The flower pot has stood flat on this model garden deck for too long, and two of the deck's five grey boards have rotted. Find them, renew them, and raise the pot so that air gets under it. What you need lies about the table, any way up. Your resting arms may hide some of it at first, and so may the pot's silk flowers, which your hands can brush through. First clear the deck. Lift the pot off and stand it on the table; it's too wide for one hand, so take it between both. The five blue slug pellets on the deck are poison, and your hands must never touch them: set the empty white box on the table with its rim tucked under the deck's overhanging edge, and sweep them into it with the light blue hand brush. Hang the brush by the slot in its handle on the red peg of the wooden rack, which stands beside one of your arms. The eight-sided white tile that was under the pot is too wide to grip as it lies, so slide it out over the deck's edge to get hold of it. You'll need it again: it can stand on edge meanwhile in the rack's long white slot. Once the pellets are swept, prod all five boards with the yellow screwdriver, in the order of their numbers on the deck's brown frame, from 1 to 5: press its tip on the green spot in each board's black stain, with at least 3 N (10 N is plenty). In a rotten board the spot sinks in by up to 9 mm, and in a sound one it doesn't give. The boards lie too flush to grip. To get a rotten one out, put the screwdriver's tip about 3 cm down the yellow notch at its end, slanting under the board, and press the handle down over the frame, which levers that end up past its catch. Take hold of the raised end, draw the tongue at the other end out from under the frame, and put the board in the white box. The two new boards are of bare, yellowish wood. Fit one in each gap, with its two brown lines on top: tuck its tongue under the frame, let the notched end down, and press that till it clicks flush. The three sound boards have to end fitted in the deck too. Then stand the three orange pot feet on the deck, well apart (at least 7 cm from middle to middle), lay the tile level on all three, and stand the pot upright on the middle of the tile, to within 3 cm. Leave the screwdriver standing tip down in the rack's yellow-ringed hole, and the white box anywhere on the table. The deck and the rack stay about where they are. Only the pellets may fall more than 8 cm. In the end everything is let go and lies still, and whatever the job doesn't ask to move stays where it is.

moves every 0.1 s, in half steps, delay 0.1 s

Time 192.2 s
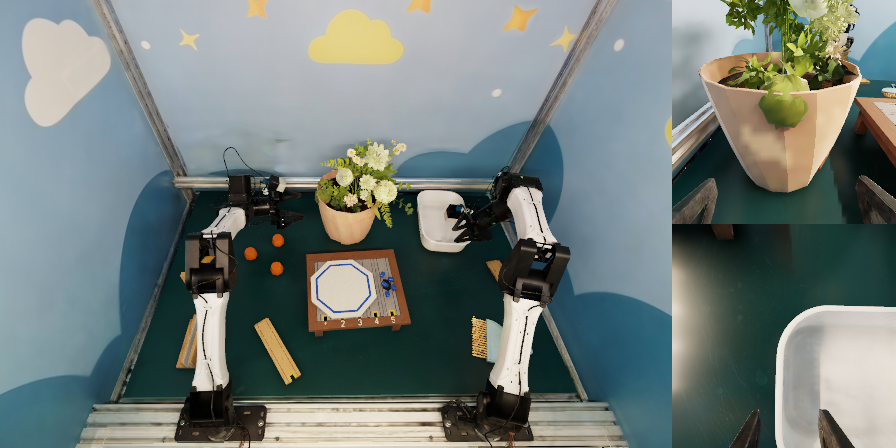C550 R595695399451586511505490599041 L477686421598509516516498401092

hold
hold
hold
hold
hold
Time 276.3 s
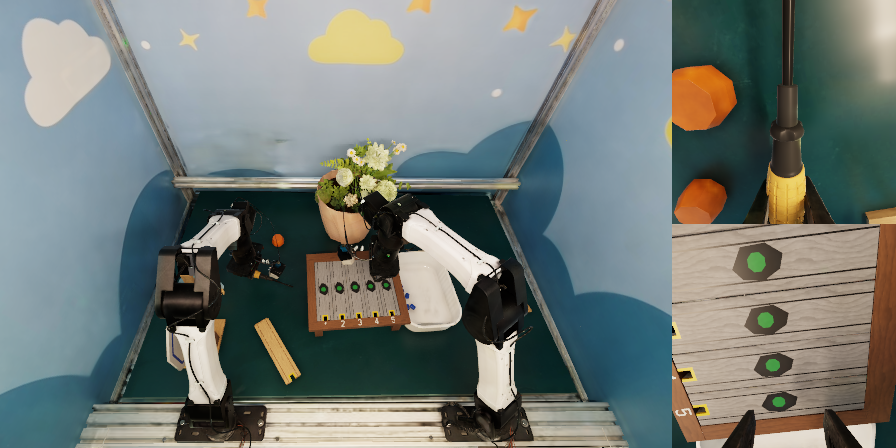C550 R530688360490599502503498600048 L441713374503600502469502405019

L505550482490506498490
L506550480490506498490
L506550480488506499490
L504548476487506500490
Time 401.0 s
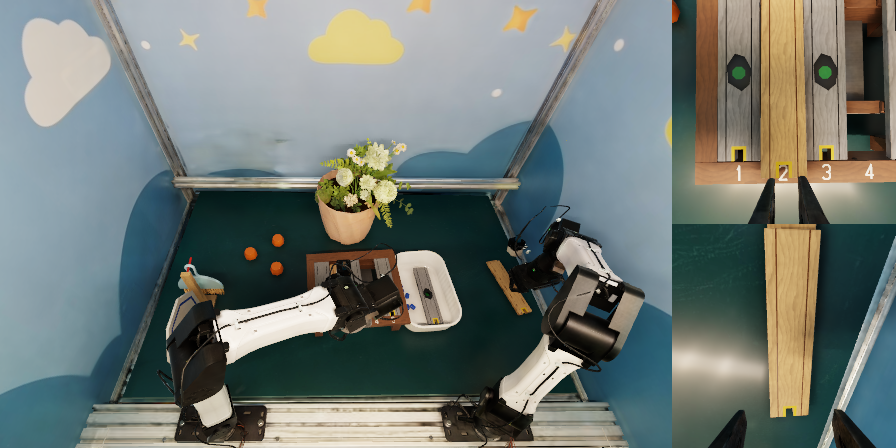C550 R637704359505599514597492522060 L508688330497589546600500507014

L500546471
L499542489501494497500
L499538503503496496500
L499540507
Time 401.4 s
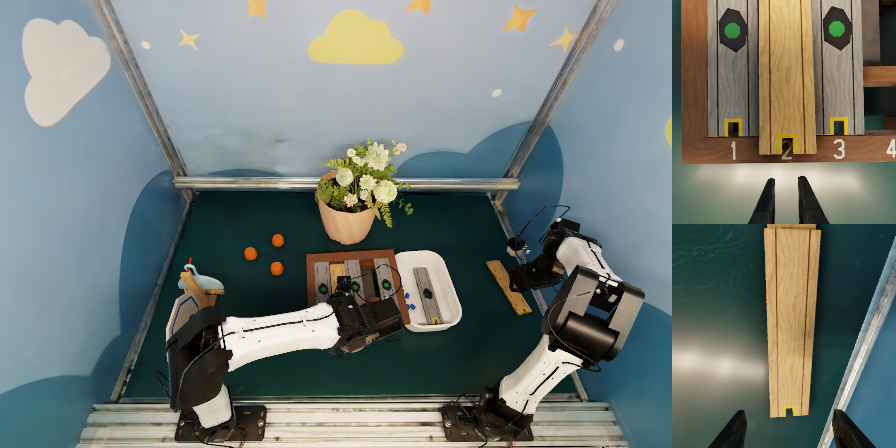C550 R637704359505599514597492522060 L508694325496589546600501507014

L498532505
L500522504
L500516513
L495516522
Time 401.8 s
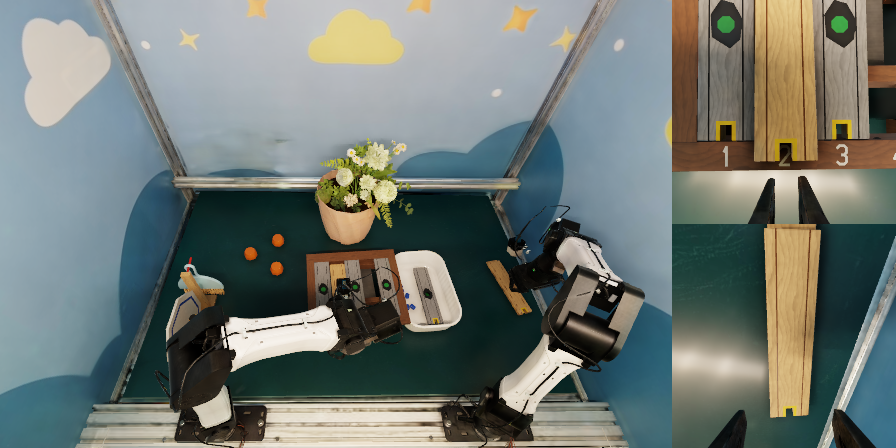C550 R637704359505599514597492522060 L508696325498588547600499507014

L496516520
L495516522
L497516521
L498514523
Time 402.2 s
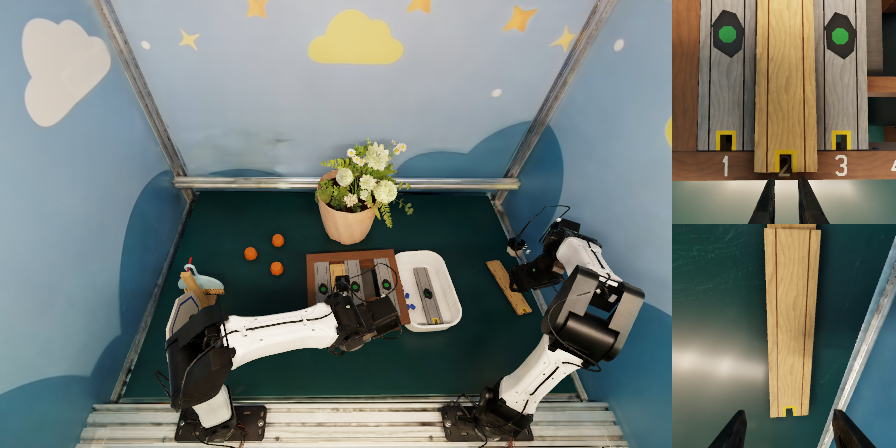C550 R637704359505599514597492522060 L508696327498588547600498509014

L498514525
L500514524
L505514524
L507514521
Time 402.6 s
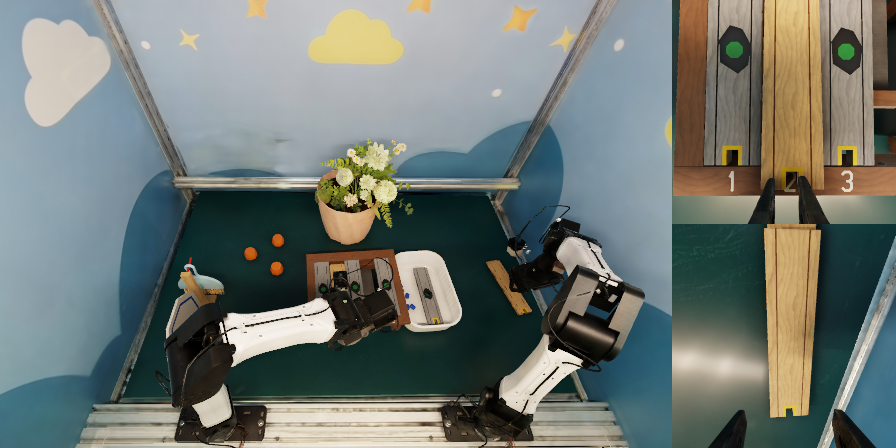C550 R637704359505599514597492522060 L506696330497588547600499509014

L509514515
L509516509
L508516507
L507516506
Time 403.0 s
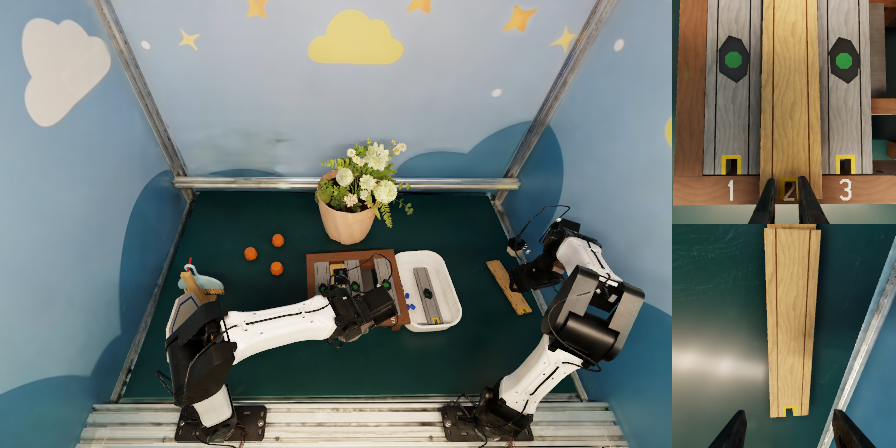C550 R637704359505599514597492522060 L507696332497588548600499509014

L507516506
L504514505
L504512503
L502512499
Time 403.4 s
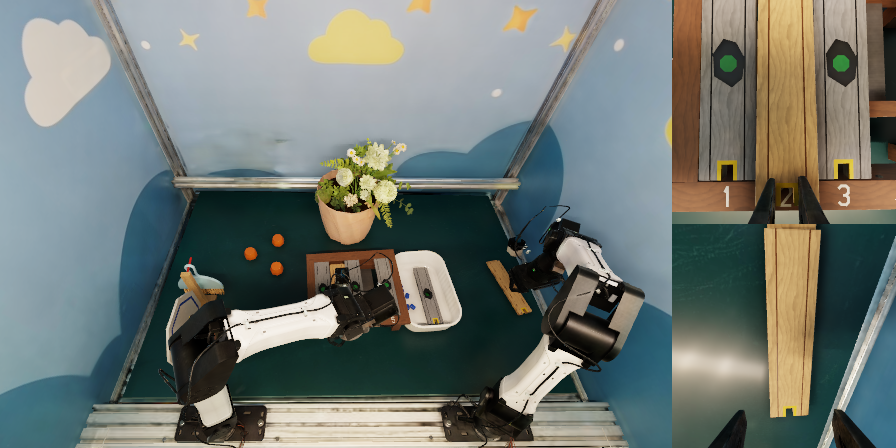C550 R637704359505599514597492522060 L507696333497588548600499508014

L501512497
L501510497
L501510497
L500510496
L500510496
L500510496
L500510496
L500510496
L500510496
L498496496
L497482495494500501500
L499482470480498500500
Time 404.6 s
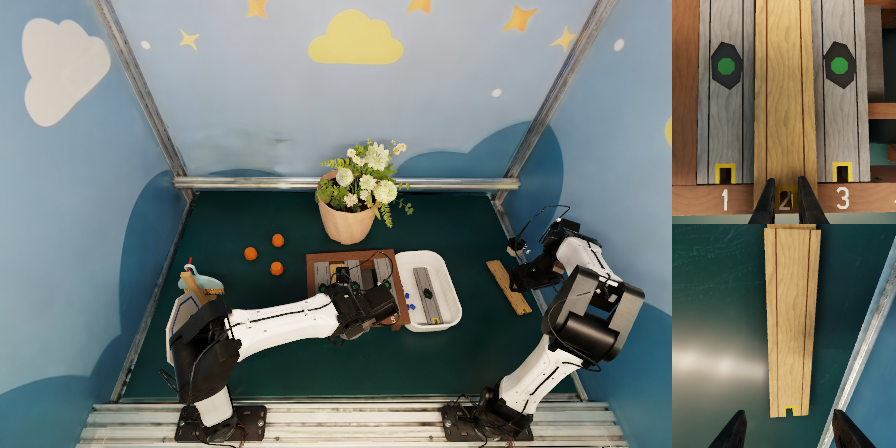C550 R637704359505599514597492522060 L507696333497588547600499507014

L501484445467500500500
L497492442467500500500
L491500447472498502500
L488514464484498503500
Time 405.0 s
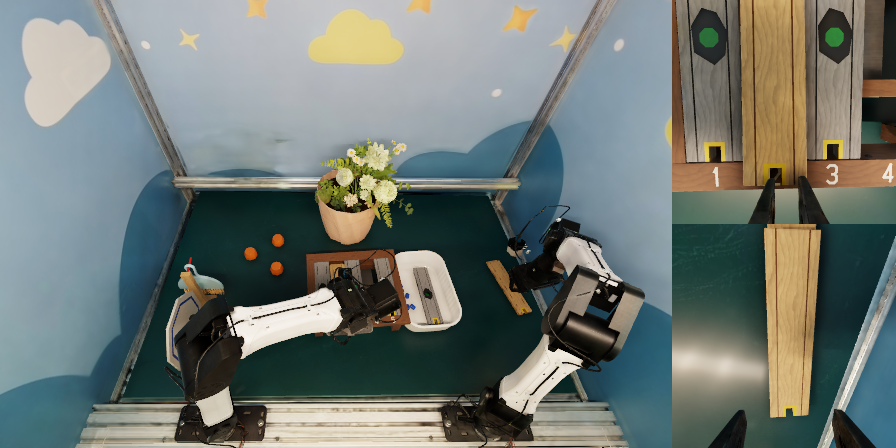C550 R637704359505599514597492522060 L509696329499594535600499507014

L490518478493498503500
L488510488
L487504491
L489496492
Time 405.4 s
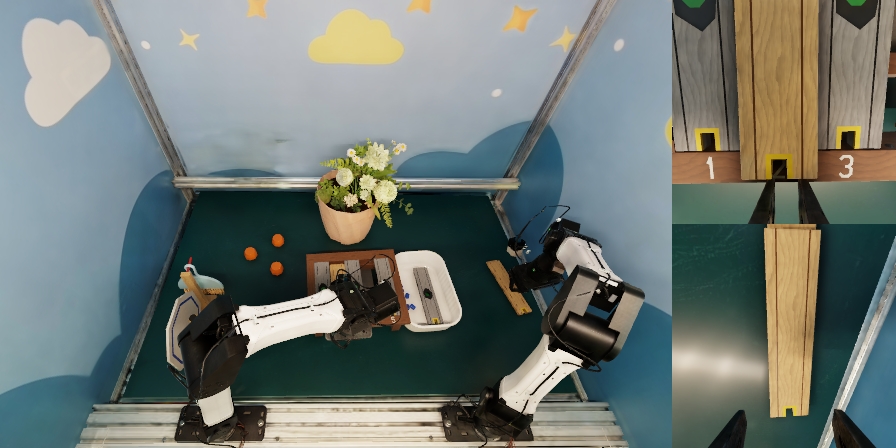C550 R637704359505599514597492522060 L509700326498596529600500507014

L490494493
L487494501
L486494509
L487494515
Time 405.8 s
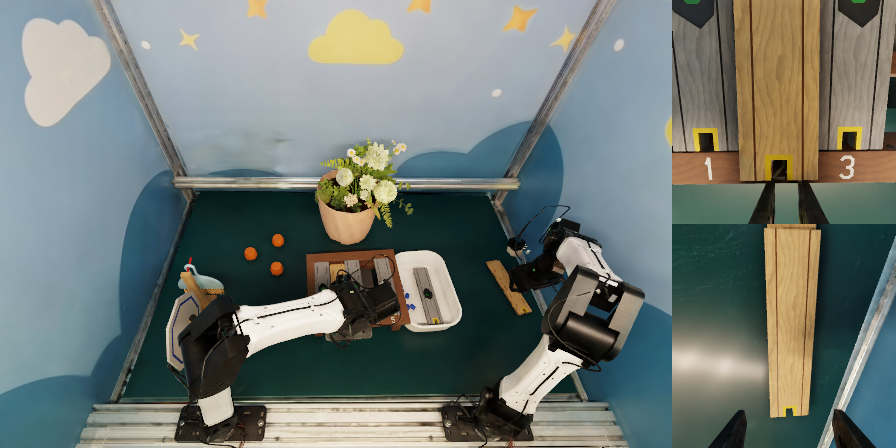C550 R637704359505599514597492522060 L509700326498596529600500507014

L489492518
L489492518
L489492523
L488492530
L488492532
L486492537506498504500
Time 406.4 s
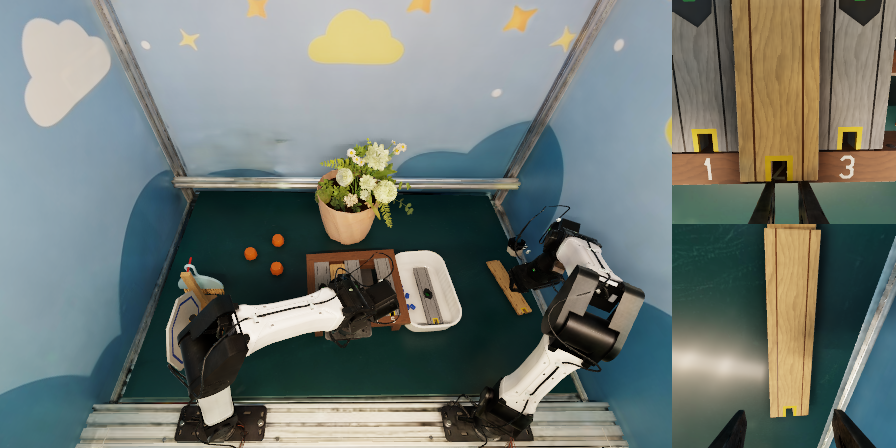C550 R637704359505599514597492522060 L509700326499596527600499507014

L486492542509498505500
L489494543509498505500
L489494538510498507500
L489496534511498506500
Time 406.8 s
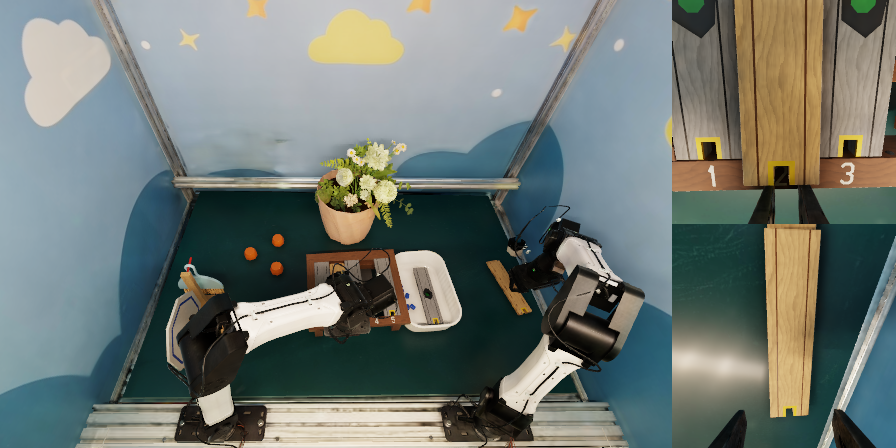C550 R637704359505599514597492522060 L508699327500597525600499507014

L491496533511498506500
L491496533511498506500
L491496533511498506500
L491496528511498504500
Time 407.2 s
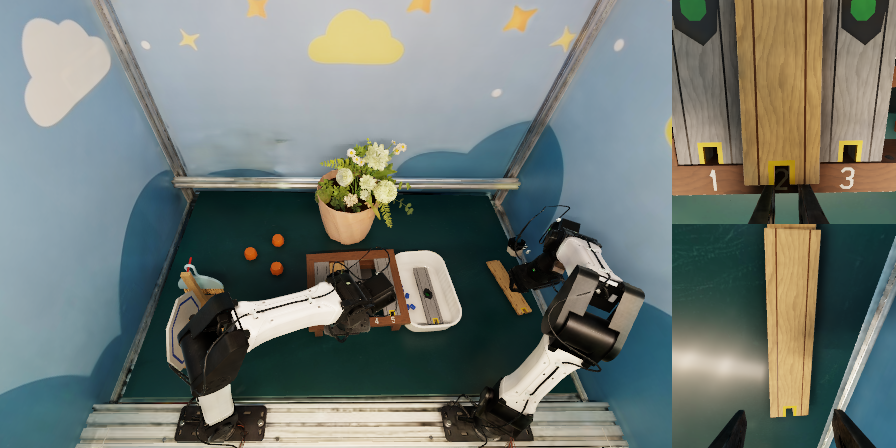C550 R637704359505599514597492522060 L508699328499597525600499507014

L495496513506500504500
L497496512508500503500
L497496512508498503500
L495496513508498503500
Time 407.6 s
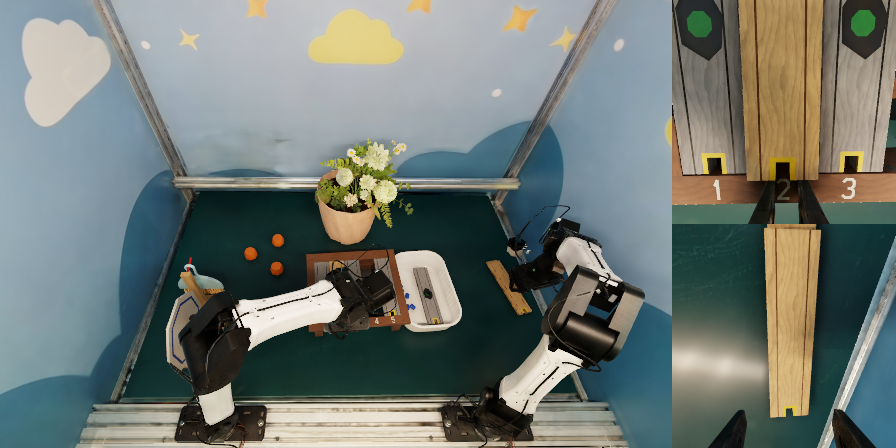C550 R637704359505599514597492522060 L508699330498596527600500507014

L497496512508498503500
L497496512507498501500
L497496512507498501500
L497496512506498504500
L497496512506498504500
L497496512507498501500
L496496511507498501500
L497496512507498501500
L497496504507498501500
L496496497507498501500
L498494490507498501500
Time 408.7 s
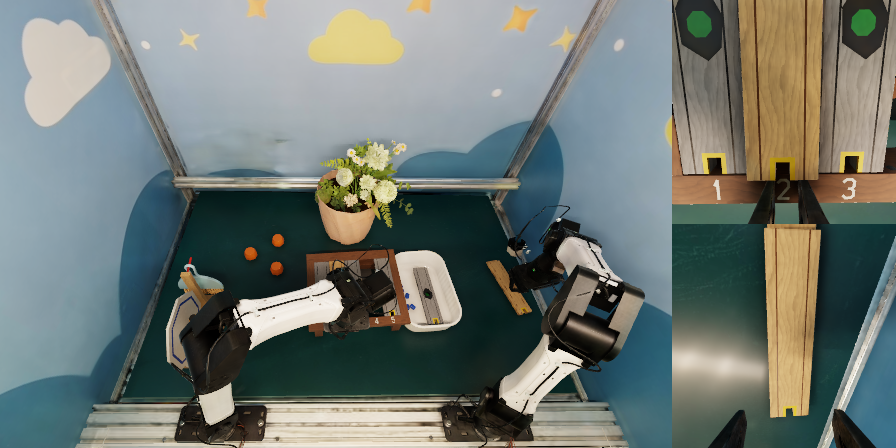C550 R637704359505599514597492522060 L508699330498596526600500507014

L499494483507498501500
L499478487
L497462493
L496462515
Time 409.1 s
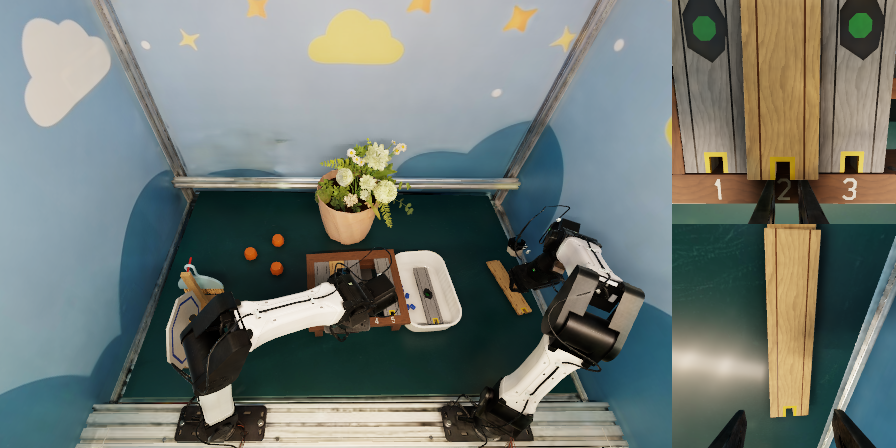C550 R637704359505599514597492522060 L508699330496595530600502507014

L498462538
L497478541
L494494545
L499502540509498496500
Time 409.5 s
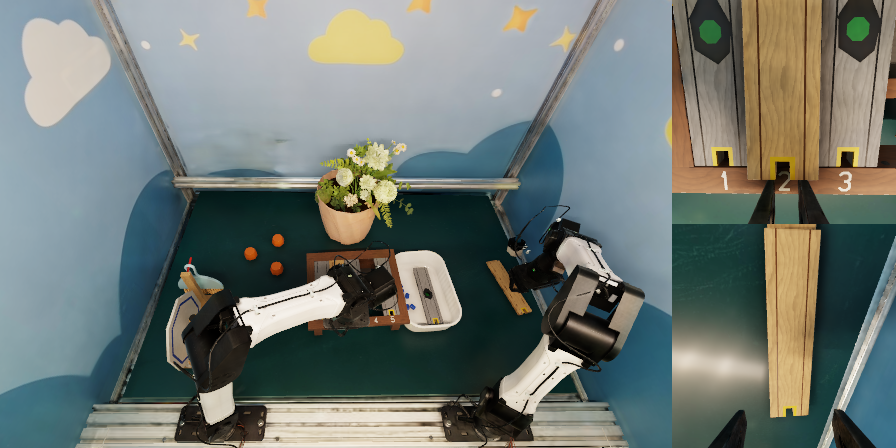C550 R637704359505599514597492522060 L507697331496597526600503506014

L504504536513496494500
L501508526509496496500
L497514521507494497500
L494520516504494498500
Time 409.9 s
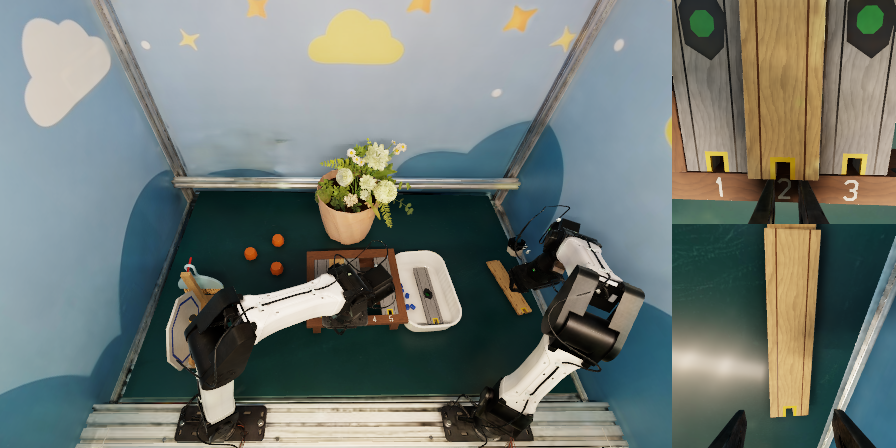C550 R637704359505599514597492522060 L506699332494597524600505505014

L490530511501494502500
L490530511
L490530511
L493496519513494499500
L497462526527494496500
L500430533541494494500
L503398540553494491500
L503400540548494489500
L503416539539492489500
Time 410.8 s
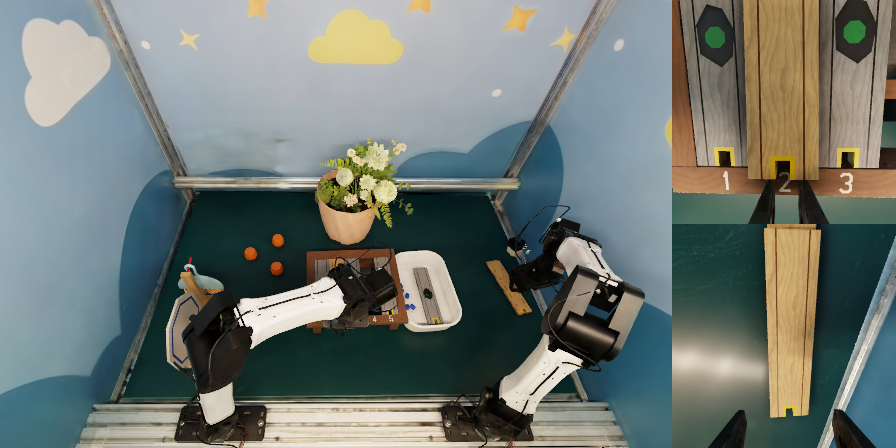C550 R637704359505599514597492522060 L506696332493595532600506503014

L504440536530492488500
L504452533526492490500
L504454531524492489500
L504454531524492489500
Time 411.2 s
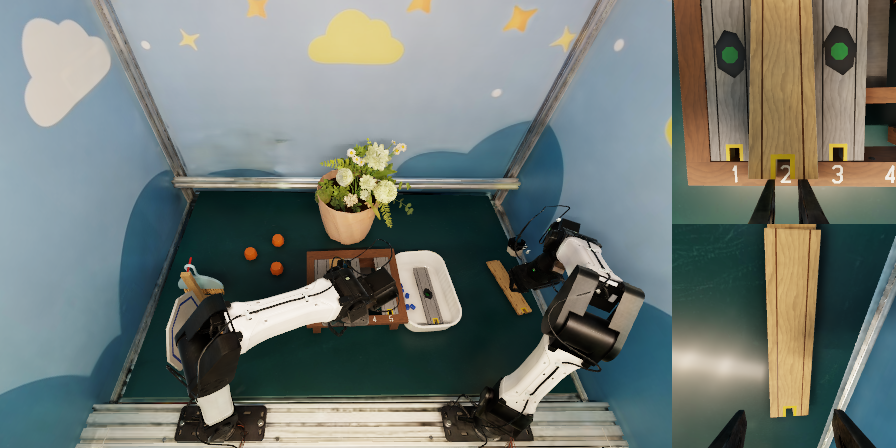C550 R637704359505599514597492522060 L506692333494593536600505503014

L504454531524492489500
L504454531524492489500
L504454531524492489500
L504454531524492489500
L504454531524492489500
L504454531524492489500
L504454531524492489500
L500500500500500500500
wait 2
L501494502
L501492502
L501490502
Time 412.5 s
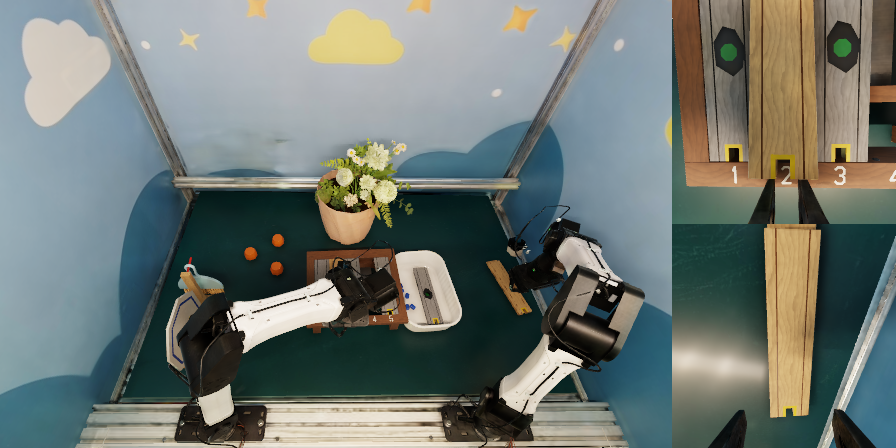C550 R637704359505599514597492522060 L506693333493593535600506503014

L501502502499498494500
L500512500496496491500
L497522499492496488500
L497528499491494485500
L502516490493496486500
L504500480499496487500
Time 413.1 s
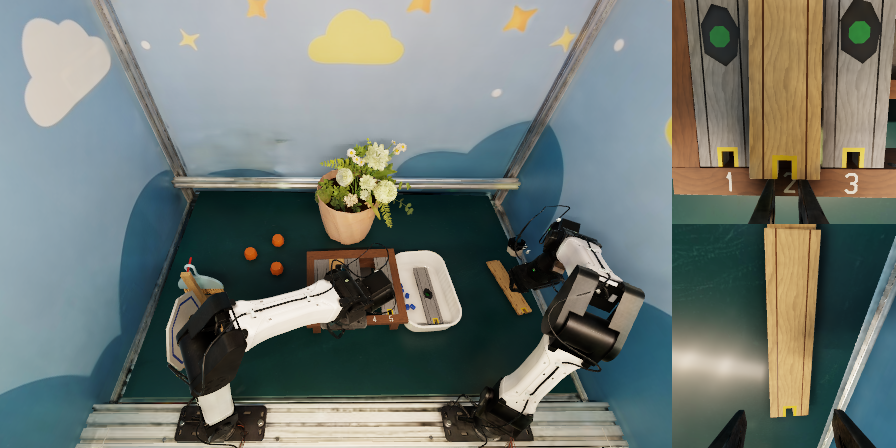C550 R637704359505599514597492522060 L505698332495595531600504504014

L506490471500498491500
L506486460500498491500
L505478463497498493500
L504470467495500494500
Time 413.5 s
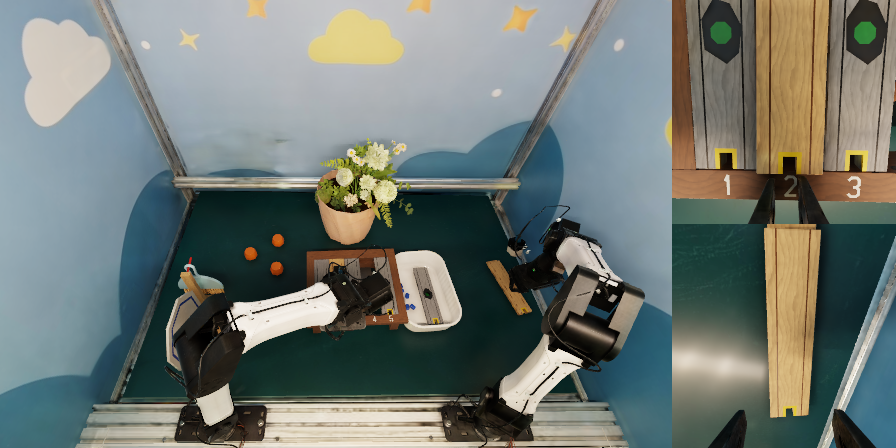C550 R637704359505599514597492522060 L505698332496594534600502506014

L504464470491500495500
L506454471490502493500
L506460471490502493500
L503474468489502494500
